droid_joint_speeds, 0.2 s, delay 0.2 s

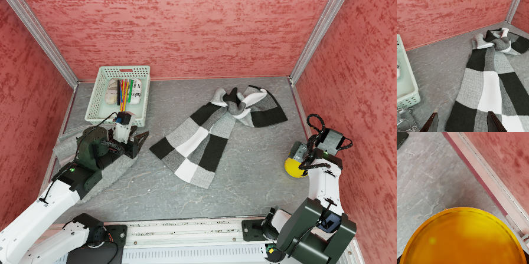R joints -34 67 39 -30 1 1, 240 -470 106, 43 -31 -84, -57 -82 1, 90. L joints -26 54 37 -6 7 2, 297 139 234, 77 -51 -39, -55 -84 1, 48. Camera -83 -43 868, 51 -2 -86, -4 -100 0

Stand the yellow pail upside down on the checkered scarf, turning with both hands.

[0.01, 0.00, 0.00, 0.00, 0.02, 0.04, 0.11, 0.01, 0.00, 0.02, -0.03, 0.02, 0.02, 0.49]
